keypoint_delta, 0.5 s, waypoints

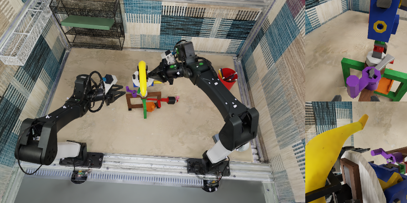R 5 651 501, -86 49 18, 48 87 -7, 2. L -134 765 494, 88 27 40, 42 -1 -91, 29. Camera 946, 2 87 49, 100 -2 0

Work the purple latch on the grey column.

R500510501504505498499497499 L517501513499497504503497496
